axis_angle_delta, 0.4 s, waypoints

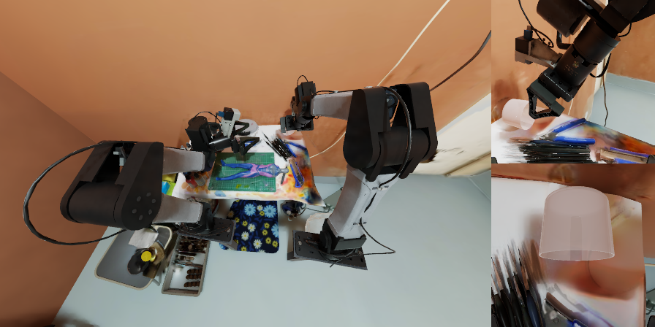R 478 -95 92, 55 12 -83, 21 -98 0, 92. L 312 75 199, 52 -86 -4, -85 -52 5, 92. Camera -81 -1 548, 57 17 -80, 17 -98 -9

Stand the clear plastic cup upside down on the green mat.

right position: 0.1 -0.1 0.0; rotation: 0.07 -0.39 -0.92 0.5
left position: -1.8 -0.9 0.2; rotation: -0.13 -0.51 -0.85 4.7
